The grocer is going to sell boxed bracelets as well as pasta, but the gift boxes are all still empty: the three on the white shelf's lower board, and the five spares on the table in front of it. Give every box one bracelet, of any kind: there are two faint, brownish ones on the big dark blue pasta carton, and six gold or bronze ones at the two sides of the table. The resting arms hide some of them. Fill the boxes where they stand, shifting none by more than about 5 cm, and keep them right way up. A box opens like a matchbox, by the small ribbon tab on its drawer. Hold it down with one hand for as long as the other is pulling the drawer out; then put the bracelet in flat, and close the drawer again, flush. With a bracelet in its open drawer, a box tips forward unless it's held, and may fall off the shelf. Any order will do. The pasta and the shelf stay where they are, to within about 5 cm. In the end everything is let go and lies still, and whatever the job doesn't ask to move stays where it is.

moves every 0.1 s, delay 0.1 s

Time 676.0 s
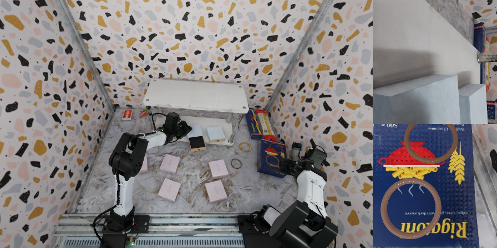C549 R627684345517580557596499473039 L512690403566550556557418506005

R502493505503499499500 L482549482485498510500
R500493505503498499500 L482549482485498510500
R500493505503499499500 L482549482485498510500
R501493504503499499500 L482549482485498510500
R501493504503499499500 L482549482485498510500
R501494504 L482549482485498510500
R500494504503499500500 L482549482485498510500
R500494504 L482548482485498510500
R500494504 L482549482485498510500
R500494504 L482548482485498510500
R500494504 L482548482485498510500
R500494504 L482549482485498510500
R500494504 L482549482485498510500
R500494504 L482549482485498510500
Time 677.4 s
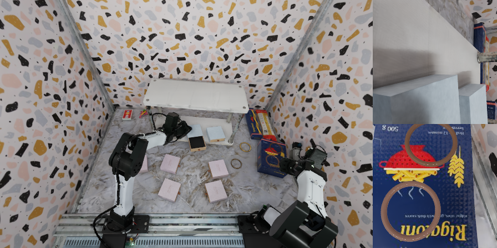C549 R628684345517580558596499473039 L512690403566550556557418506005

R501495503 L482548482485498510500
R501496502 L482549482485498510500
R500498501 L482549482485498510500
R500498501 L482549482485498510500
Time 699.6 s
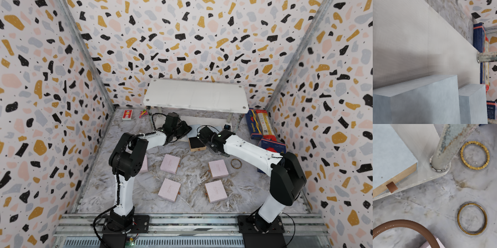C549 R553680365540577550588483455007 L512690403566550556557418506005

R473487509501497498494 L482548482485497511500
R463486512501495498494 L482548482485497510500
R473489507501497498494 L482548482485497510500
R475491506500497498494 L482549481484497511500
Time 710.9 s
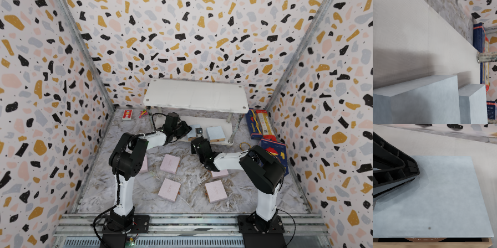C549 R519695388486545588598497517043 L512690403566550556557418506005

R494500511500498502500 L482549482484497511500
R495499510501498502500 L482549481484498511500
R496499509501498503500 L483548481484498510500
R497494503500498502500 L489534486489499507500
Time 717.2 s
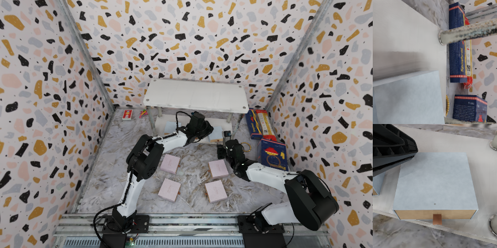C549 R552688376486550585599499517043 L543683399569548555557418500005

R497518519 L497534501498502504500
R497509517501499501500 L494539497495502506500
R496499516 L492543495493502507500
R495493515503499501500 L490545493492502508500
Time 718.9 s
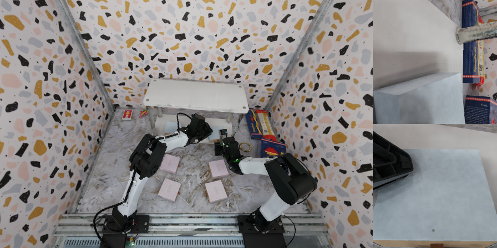C549 R551696385485551585598499518043 L543690399567552553560420503005

L488551490490501509500
L487550490491501509500
L487551490491501509500
L487551490490501509500
L488551489490502509500
L488551490490502509500
L488550490490501509500
L487551490491501509500
L487551490491501509500
L488551490490501509500
L488550490490502509500
L488551490490502509500
L488551490490501509500
L487551490491501509500
L487551490491501509500
L487551490490501509500
L488551490490502509500
L488550489490502509500
L488550490490501509500
R500500500500501500460 L487551490491501509500
R500500500500501500460 L487551490491501509500
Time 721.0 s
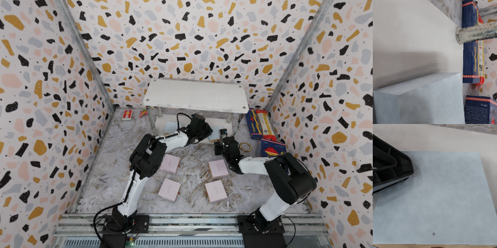C549 R551696385485551585598499518032 L543690399567552553560420503005

R500500493500501500478 L487550490490501509500
R501500487500501500492 L487551490490501509500
R505501477500502499492 L488551489490501509500
R507501466500502499492 L488551490490501509500
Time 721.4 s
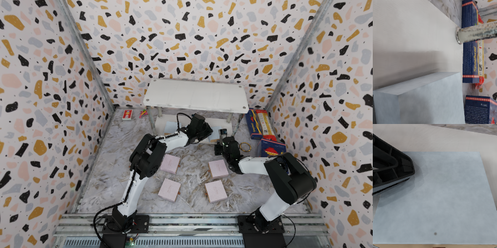C549 R551696385485550585598499518009 L543690399567552553560420503005

R509503459 L487550490490501509500
R510504458498502499492 L487551490490501509500
R510504459498502499492 L487551490490501509500
R510505460498502498492 L487551490490501509500
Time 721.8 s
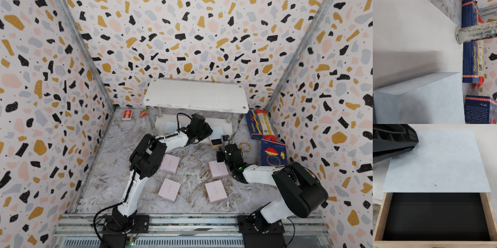C549 R553696373485550585598499518009 L543690399567552553560420503005

R508505466 L487551490490501509500
R506504471498501499492 L488551490490501509500
R504504481 L488550490491501509500
R504504487 L488550490491501509500
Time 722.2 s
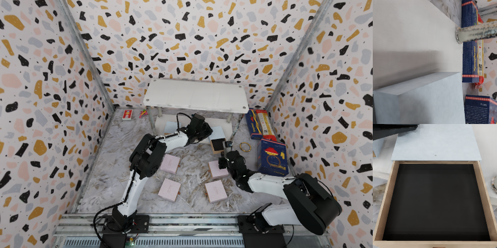C549 R554695365486551585598498518009 L543690399568552553559420502005

R503504491499501500516 L487550490491500509500
R503504491499500499516 L487550490491500509500
R503504491499500499512 L487550491490500509500
R504505491 L486550491490500510500
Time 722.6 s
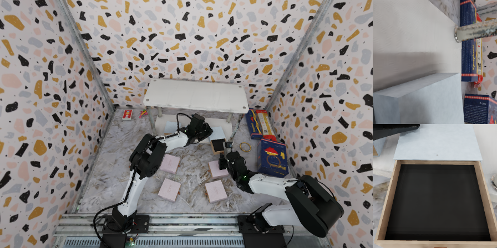C549 R554695365485551585598499518023 L543690399568551552559419502005

R504506491 L487549491490500510500
R504506491 L487550491490500510500
R507501485495501497500 L486549491490500510500
R511497478491501495500 L487549491490500510500
R520489472489500495500 L487550491490500510500
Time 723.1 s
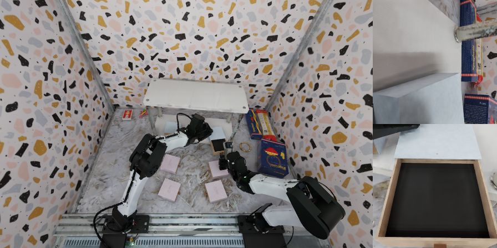C549 R555695363485552584598498518023 L543690399568551552559419502005

R528485472488500496500 L486550491490500510500
R524493476488500497500 L487549490490500510500
R529502476487498497500 L487549491490500510500
R532507474486496497500 L486550491490500510500
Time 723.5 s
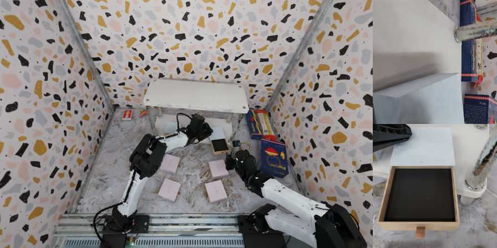C549 R561685359486554583598499518023 L543690399568551552559419502005

R533505475489496498500 L486549491490500510500
R531500476491495500507 L486550490490500510500
R530501477492494500507 L487550490490500510500
R528502479492494500500 L487550491490500510500
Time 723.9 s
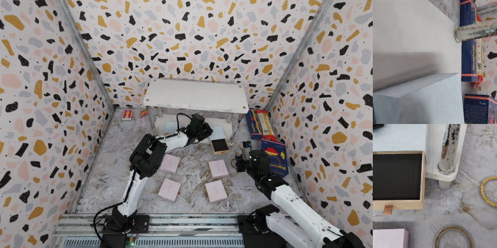C549 R574684355487560579599500516027 L543690399568551552559419502005

R527500480493494500505 L486550491490500510500
R526499481494493501505 L487549490490500510500
R528498482495494501500 L487549490490500510500
R528498482495494500505 L487550491490500510500
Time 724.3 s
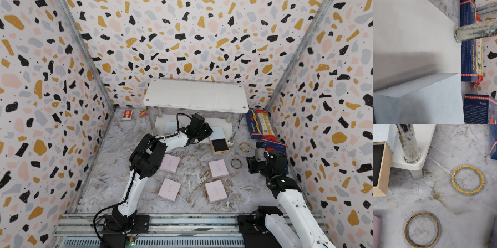C549 R588682352490563577599501512033 L543690399568551552559419502005

R526497482496494500505 L486550491490500510500
R527496483496495500500 L486549490490500510500
R514499486497494501500 L487549490490500510500
R513502487496494501500 L487550490490500510500
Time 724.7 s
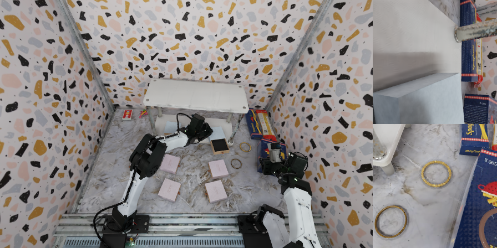C549 R602679349495564577600499508038 L543690399568551552559419502005

R514502488496494501500 L487550490490500510500
R520500489496497501500 L486550491490500510500
R517500490497497501500 L486550491490500510500
R506501492498495502500 L487549490490500510500
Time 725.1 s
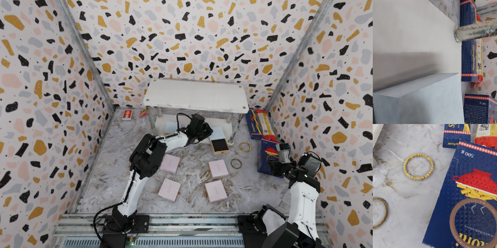C549 R612679347496567574600499507038 L543690399568551552559419502005

R502504494498496502500 L487550490490500510500
R500504497499496502500 L487549490490500510500
R501505498499497502500 L487550490490500510500
R501505499 L486549491490500510500
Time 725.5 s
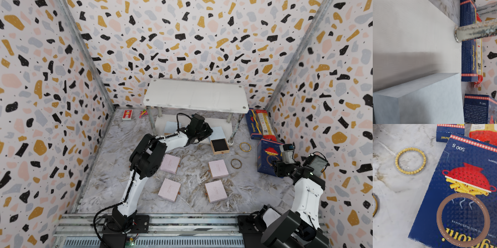C549 R616681346495568573600499508038 L543690399568551552559419502005

R502502500500499501500 L486550491490500510500
R502501501 L487549491490500510500
R503500501 L487550490490500510500
R504501501 L487550490490500510500
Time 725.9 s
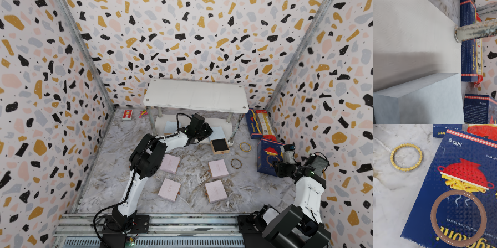C549 R618683346495569572600499508038 L543690399568551552559419502005

L486550491490500510500
R497498500 L486550491490500510500
R495497499 L487549490490500510500
R494497499 L487550490490500510500
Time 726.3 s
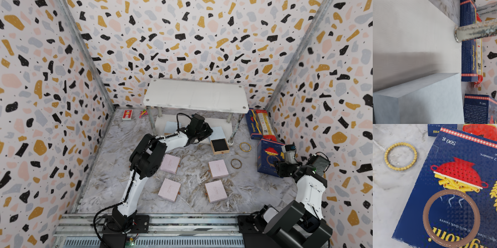C549 R620683347496570572600498508038 L543690399568551552559419502005

R494497499 L486550491490500510500
R494498499 L486550491490500510500
R494498499 L487550490490500510500
R494498499 L487550491490500510500
R494498499 L486550491490500510500
R494498499 L486549491490500510500
R495498498 L486550490490500510500
R495499498 L487549490490500510500
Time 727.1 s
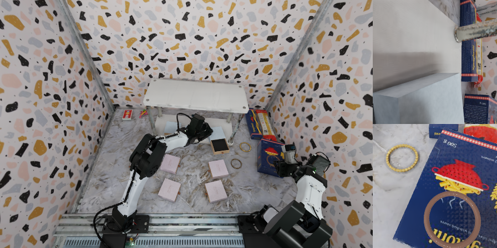C549 R619683347495569572600498509038 L543690399568551552559419502005

R496499498 L487550490490500510500
R496499498 L487550490490500510500
R496499498 L487549490490500510500
R496499498 L486549491490500510500
R496499498 L487550490490500510500
R497499498 L486550490490500510500
R498500498 L486550490490500510500
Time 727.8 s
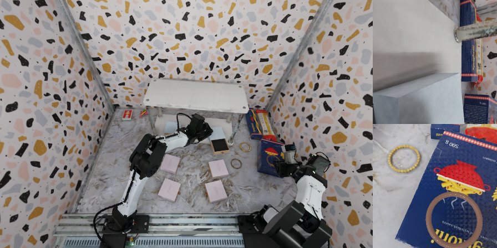C549 R619682347494569573600499509038 L543690399568551552559419502005

R499500499 L486549491490500510500
R499501499 L487550490490500510500
L487549490490500510500
L486549491490500510500
R501505512501501498495 L487550490490500510500
R503510525503502496495 L487549490490500510500
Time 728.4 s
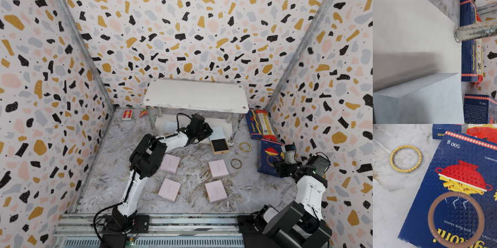C549 R618682347494568573600499509037 L543690399568551552559419502005

R501520531502503497500 L487549490490500510500
R500529528500504499500 L486549491490500510500
R502529521499505500500 L487550490490500510500
R504525513500505499500 L487549490490500510500
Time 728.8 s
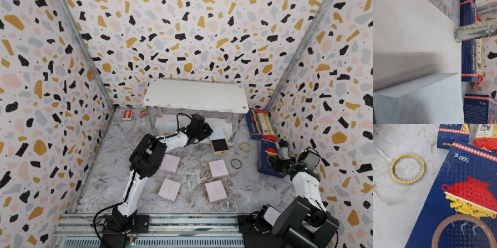C549 R616687355492567574599498512034 L543690399568551552559419502005

R504523508500504499500 L486550491490500510500
R502523504500503499500 L487550490490500510500
R501522502499503500500 L487549490490500510500
R501520500499503500500 L486550491490500510500
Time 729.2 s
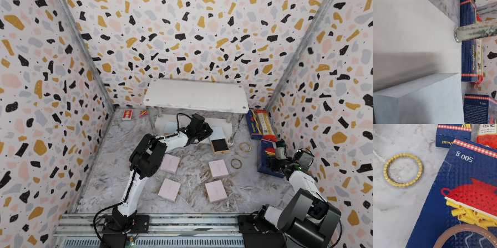C549 R616692358493567574599498511034 L543690399568551552559419502005

R501517499498503500500 L486550491490500510500
R500517497498503500500 L487549490490500510500
R499518496497502501500 L487549490490500510500
R498520495496502501500 L487550490490500510500
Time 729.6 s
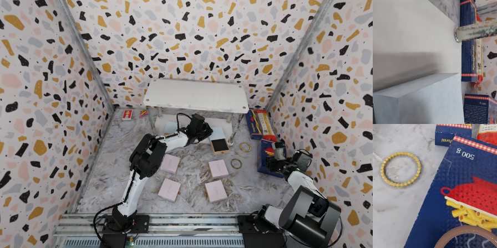C549 R616694358493566575599498511034 L543690399568551552559419502005

R499520495496502501500 L486549491490500510500
R499517495496502501500 L486549491490500510500
R499515496497502501500 L487549491490500510500
R499513496497502500500 L487549491490500510500
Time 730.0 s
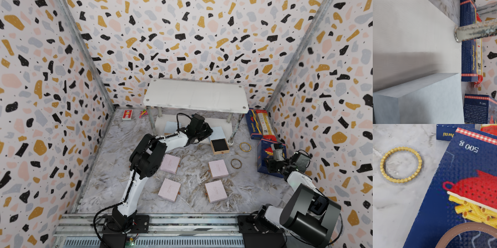C549 R616696358493567574599499511034 L543690399568551552559419502005

R499512496497502500500 L487550490490500510500
R499513496497502500500 L487550490490500510500
R499513495497502500500 L487550490490500510500
R499513495497502501500 L487549491490500510500
R499513495497502501500 L486549491490500510500
R499512496497502500500 L486549491490500510500
R499512496497502500500 L487550490490500510500
R499513495497502501500 L486550490490500510500
R499513495497502501500 L486550490490500510500
R499512496497502500500 L487549490490500510500
R499512495497502501500 L487549490490500510500
R499512495497502501500 L487550490490500510500
R499513496497502501500 L486550491490500510500
R499513495497502500500 L486549491490500510500
R499513495497502501500 L487549490490500510500
R499512495497502501500 L487550490490500510500
R499512496497502501500 L487550490490500510500
R499512496497502500500 L487550490490500510500
R499512496497502500500 L487550490490500510500
R499512496497502501500 L486550491490500510500
R499512495497502501500 L486550491490500510500
R499512495497502500500 L486550490490500510500
R500515495497503500500 L487549490490500510500
R501517494497503501500 L486550490490500510500
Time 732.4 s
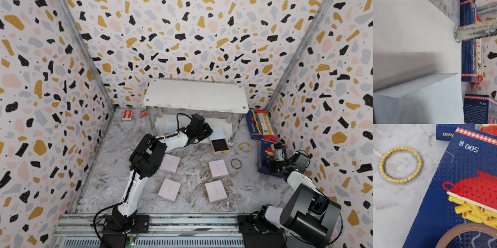C549 R616696358493567574599499511034 L543690399568551552559419502005

R501519493497503501500 L486549491490500510500
R501520493497503501500 L487550490490500510500
R499520493496502501500 L486550491490500510500
R499520492495502501500 L487549490490500510500
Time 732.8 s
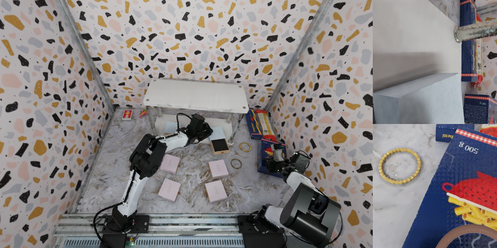C549 R616697358493566575599498511034 L543690399568551552559419502005

R499520492495503502466 L487549490490500510500
R499520491495503502466 L487549491490500510500
R499520490494503502487 L486550491490500510500
R499520490493503502492 L487549491490500510500
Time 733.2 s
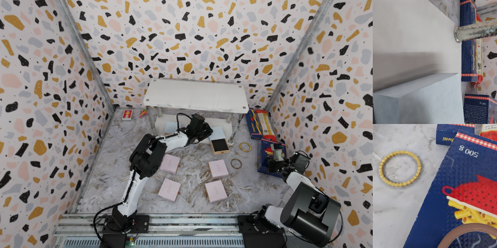C549 R616696359493565576599497512008 L543690399568551552559419502005

R499520490493503502492 L487549490490500510500
R499520490493503502492 L486550491490500510500
R493512486490502504492 L486549490490500510500
R488503482487501507492 L486550490490500510500
R482489479485499507492 L487549491490500510500
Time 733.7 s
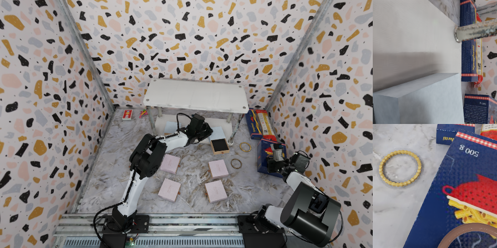C549 R615696358492567574599499512008 L543690399568551552559419502005

R479478480486498507492 L486550490490500510500
R467475481488497504492 L486550491490500510500
R456479479488496503492 L487549490490500510500
R450491478488497503493 L486549491490500510500
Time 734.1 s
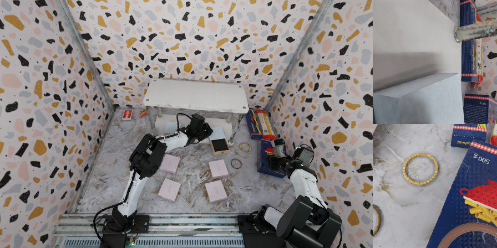C549 R609686356487570570599503516008 L543690399568551552559419502005

R455498480489499503493 L486549490490500510500
R465503484490502502493 L487550490490500510500
R468502492492503502493 L487549490490500510500
R468499499494503501493 L487550490490500510500
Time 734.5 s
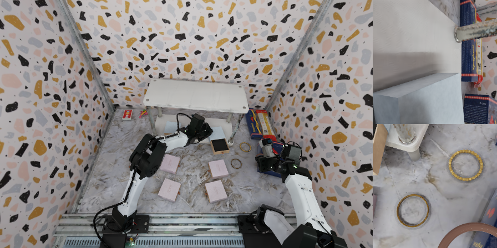C549 R590682350478575563596506526008 L543690399568551552559419502005

R468496504496503501493 L487550490490500510500
R471492512498503501493 L486549491490500510500
R473490518499503501493 L486549491490500510500
R472491523499502501493 L487549490490500510500
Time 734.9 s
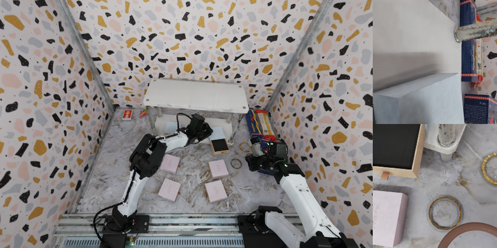C549 R578680351474576559595509531008 L543690399568551552559419502005

R479492521501503500493 L487549490490500510500
R479493524501502501493 L486550490490500510500
R477491527501500501493 L486550490490500510500
R471491533500498502493 L487550490490500510500
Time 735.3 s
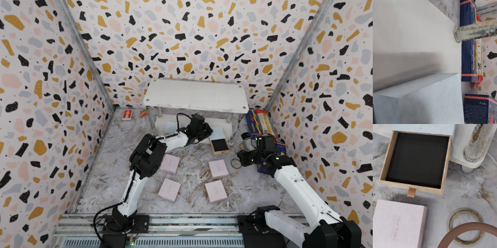C549 R569678355470578555593511535008 L543690399568551552559419502005

R479493526 L486549491490500510500
R479495526500499501493 L487549491490500510500
R478496525500499501493 L486550490490500510500
R476497527499498501493 L486549491490500510500
